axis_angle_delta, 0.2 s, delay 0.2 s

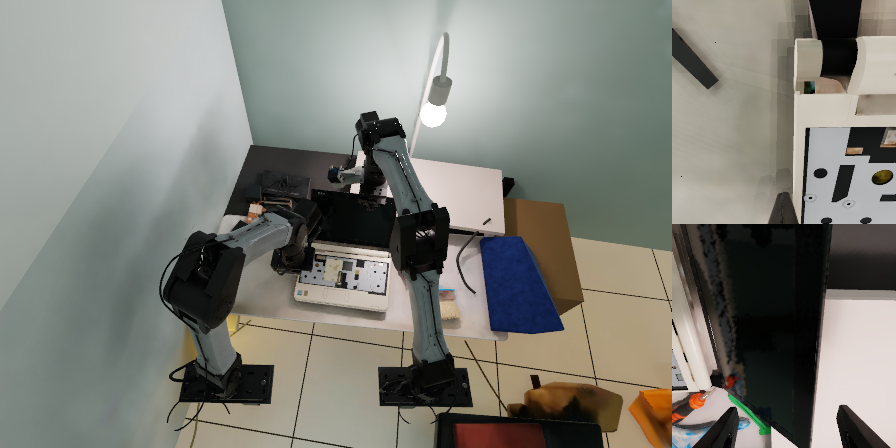R 446 -113 130, 5 1 -100, 99 -13 5, 67. L 276 85 23, -1 1 -100, -11 -99 -1, 0. Camera -121 -34 931, 51 2 -86, 2 -100 -1

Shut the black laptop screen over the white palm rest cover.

right position: -0.7 0.1 -3.9; rotation: -0.27 0.96 -0.01 3.6; gripper: 6.8
left position: 2.2 5.6 5.4; rotation: 0.29 0.39 -0.87 8.4
